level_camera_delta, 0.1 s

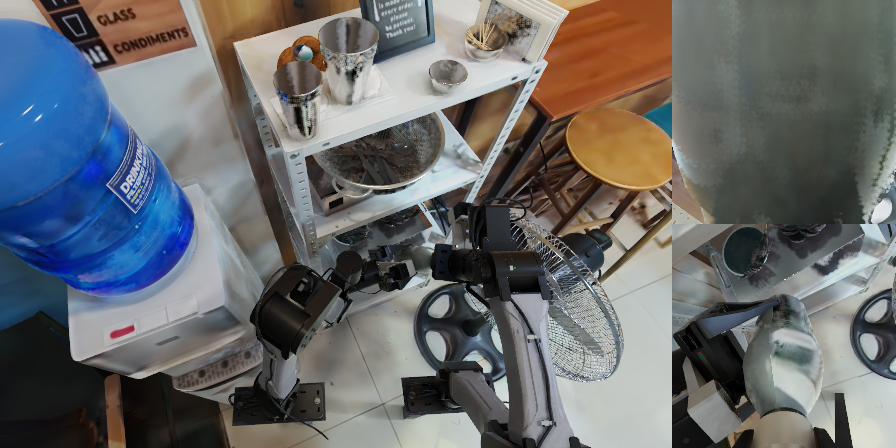R 196 716 318, -21 87 45, 97 24 -1, 30. L 160 840 382, 92 9 38, 29 49 -82, 61. Camera 458, -2 87 50, 100 2 0

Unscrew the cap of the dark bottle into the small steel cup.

R498501500515440468470 L500497500502501498460
